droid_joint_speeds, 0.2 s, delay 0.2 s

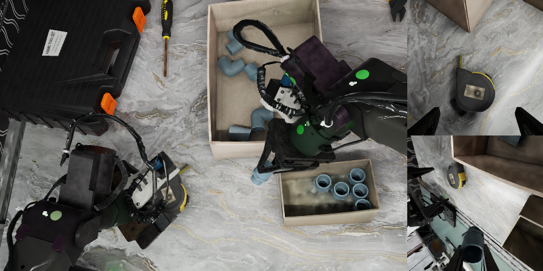R joints 40 100 80 -56 -37 29, 218 10 157, -24 59 -77, 18 -75 -63, 23. L joints -13 48 26 -43 17 34, 178 215 79, 34 -36 -87, -76 -65 -3, 94. Camera -1 -5 868, 35 16 -92, 6 -99 -15

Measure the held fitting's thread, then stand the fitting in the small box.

[0.00, -0.01, -0.02, 0.01, -0.01, 0.00, 0.87, -0.02, 0.01, 0.01, 0.00, -0.01, -0.01, 0.00]
